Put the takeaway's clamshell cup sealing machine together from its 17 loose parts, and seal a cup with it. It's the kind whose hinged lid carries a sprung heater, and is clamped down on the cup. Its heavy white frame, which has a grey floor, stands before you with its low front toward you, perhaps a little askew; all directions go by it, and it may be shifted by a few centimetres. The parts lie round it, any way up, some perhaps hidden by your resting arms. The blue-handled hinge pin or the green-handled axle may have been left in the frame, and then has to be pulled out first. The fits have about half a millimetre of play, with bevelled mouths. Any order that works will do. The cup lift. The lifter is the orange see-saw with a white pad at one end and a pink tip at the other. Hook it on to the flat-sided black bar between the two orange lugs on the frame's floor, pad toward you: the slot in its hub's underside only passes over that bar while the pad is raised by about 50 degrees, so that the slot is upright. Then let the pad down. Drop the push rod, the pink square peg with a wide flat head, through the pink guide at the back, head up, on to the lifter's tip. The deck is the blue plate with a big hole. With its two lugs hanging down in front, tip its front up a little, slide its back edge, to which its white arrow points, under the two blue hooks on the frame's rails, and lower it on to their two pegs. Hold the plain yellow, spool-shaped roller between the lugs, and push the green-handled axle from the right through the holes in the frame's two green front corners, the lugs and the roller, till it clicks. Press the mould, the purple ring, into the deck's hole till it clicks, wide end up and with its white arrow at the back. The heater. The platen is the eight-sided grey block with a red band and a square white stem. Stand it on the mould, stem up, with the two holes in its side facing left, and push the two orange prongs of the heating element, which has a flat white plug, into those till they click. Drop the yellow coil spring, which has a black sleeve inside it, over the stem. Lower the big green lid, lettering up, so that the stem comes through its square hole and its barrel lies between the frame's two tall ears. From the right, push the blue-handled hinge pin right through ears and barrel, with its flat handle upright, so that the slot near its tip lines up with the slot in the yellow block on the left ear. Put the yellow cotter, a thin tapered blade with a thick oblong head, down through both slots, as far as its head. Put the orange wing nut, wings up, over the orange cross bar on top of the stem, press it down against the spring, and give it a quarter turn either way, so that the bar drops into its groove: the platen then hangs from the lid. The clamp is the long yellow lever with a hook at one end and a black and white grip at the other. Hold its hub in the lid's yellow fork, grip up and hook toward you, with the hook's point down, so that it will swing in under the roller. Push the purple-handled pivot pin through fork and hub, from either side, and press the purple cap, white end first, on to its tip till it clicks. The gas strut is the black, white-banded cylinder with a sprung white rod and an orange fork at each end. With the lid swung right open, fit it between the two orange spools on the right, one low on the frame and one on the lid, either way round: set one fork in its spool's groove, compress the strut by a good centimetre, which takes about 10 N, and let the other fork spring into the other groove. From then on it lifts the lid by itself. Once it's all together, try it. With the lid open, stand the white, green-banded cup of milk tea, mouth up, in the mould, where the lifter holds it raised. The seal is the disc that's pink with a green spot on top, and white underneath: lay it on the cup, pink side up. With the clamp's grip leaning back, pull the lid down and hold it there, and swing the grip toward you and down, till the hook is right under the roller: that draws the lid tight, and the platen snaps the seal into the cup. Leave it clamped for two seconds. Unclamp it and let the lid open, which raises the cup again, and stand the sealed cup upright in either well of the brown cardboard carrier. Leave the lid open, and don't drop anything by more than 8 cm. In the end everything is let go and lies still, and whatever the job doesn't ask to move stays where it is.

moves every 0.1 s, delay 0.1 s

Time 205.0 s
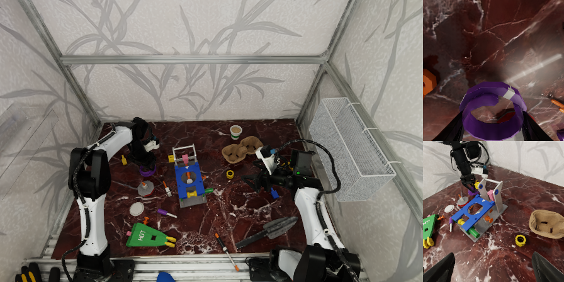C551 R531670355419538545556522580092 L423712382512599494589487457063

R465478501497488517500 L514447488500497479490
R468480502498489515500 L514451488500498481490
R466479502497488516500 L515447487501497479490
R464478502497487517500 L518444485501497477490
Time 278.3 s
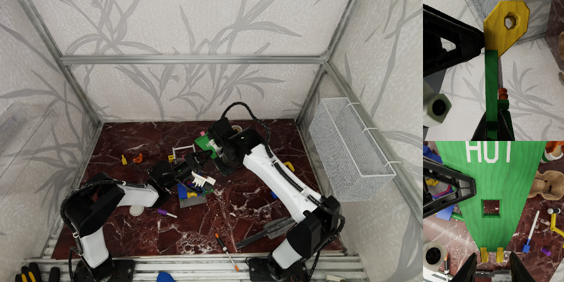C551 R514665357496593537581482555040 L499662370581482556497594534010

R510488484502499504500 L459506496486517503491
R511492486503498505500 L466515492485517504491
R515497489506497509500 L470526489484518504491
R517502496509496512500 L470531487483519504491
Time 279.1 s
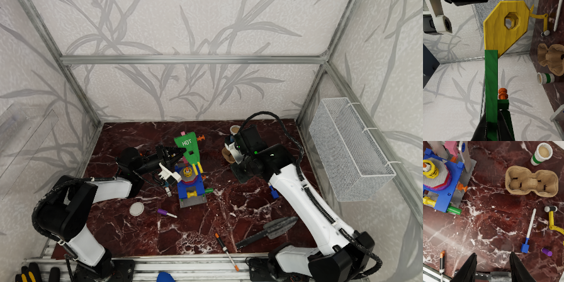C551 R525663351485588545583486554040 L474663372591492540502599515010

R513507508516489516500 L492544489486514503491
R511506510517488516500 L498540489489510502491
R511508508515488515500 L499535492492507502491
R508504507515488514500 L498528494493504502491
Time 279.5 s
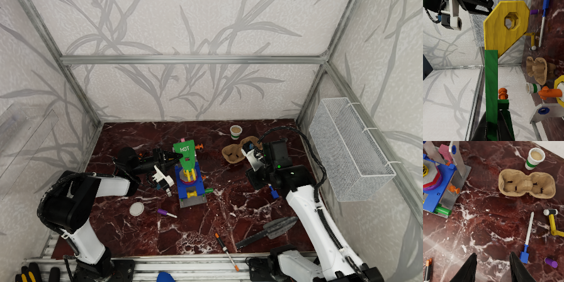C551 R535669352473580554584492554040 L471670370596496528502600507010

R502499507515487513500 L497521496494503501491
R501500505514488512500 L497518497495502501491
R499498503513489511500 L497519498494501501491
R497497502512490509500 L497520499493501502491
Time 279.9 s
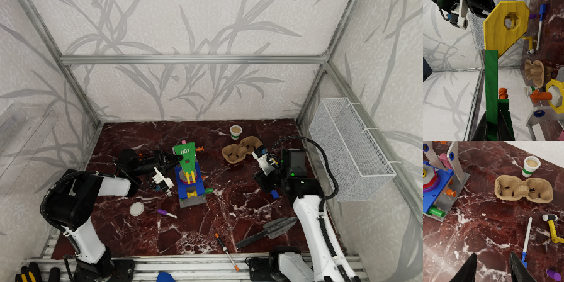C551 R542673354463571560583496556040 L471671368597496525502600507010

R494495501509491507500 L497521499493501502491
R494495501510491508500 L498519499493501502491
R496497501510492509500 L499513499495501501491
R498501499510492510500 L500506499
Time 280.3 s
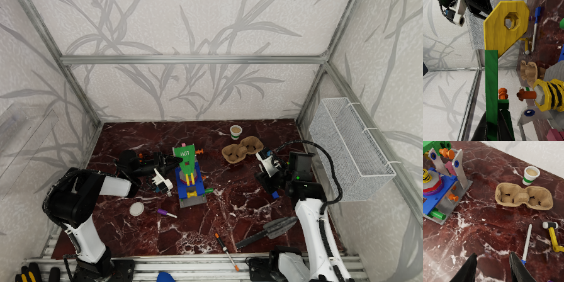C551 R544674355456563563581497559040 L470676368597498525501600503010

R497499499511492511500 L500502500
R495496499511492510500
R493494499509492507500
R491492499507493505500
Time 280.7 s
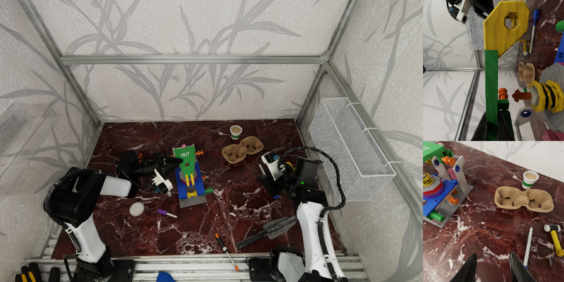C551 R546676355450556566580500560040 L470676368597498524501600501010

R492493499505494503500
R493496498504495503500
R494497498503496503500
R495498497502497502500
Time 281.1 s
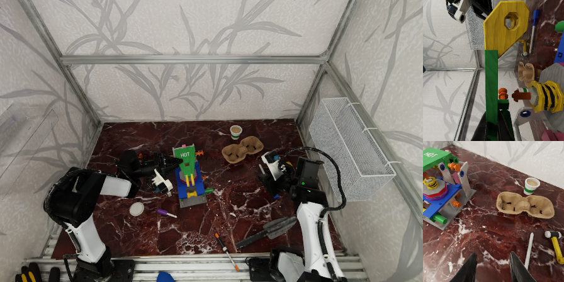C551 R545675355447553566578499563040 L470676368597499524501600501010

R497499498
R498499499
hold
hold
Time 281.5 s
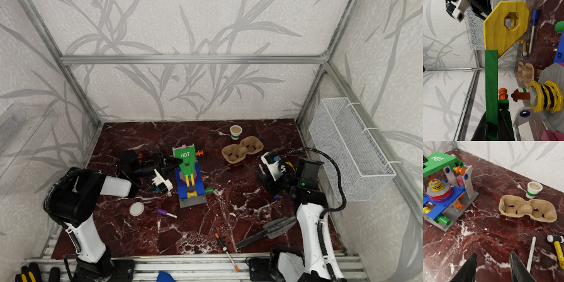C551 R544674355444550566576499565040 L470677368597499524501600500010

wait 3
R510513498497504499508
R521524497495508498508
R523526497495508498505
R524528496495510496500
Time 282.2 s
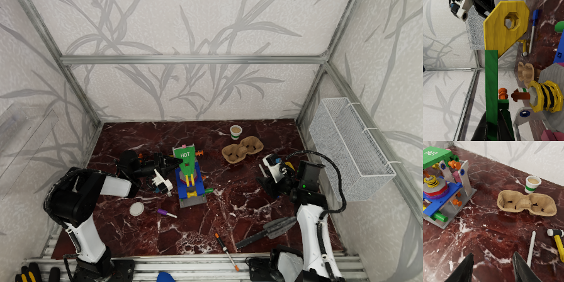C551 R546677354446552566578501563047 L470677368597499524501600500010

R525531496494511495500
R528535495493513494500
R531536494492514493500
R532536494493514492500
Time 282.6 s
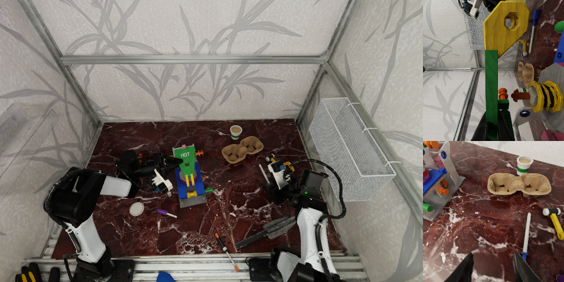C551 R553688352455558568585504553047 L470677368597499524501600500010

R531536494492514492500
R531537492492514493500
R530533493493513493500
R528530493494512493500
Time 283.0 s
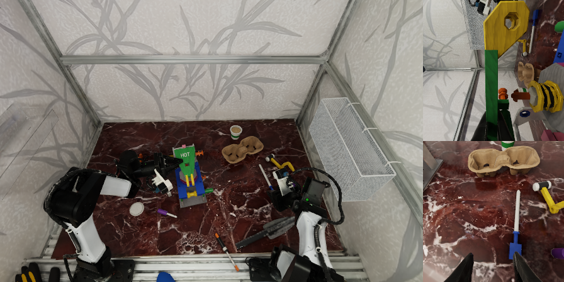C551 R560698349465564568590503543047 L470677368597499524501600500010

R524524495494510493500
R518516497496508494500
R515514499497506495500
R513514500497505496500
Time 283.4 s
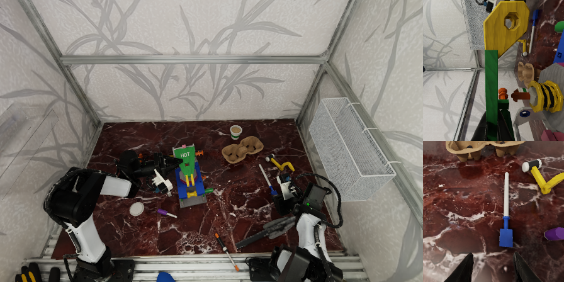C551 R566706347475569568594501533047 L470677368597499524501600500010

R513515500497504497500
R512514500497504497500
R511512499498504497500
R510511500499503497500
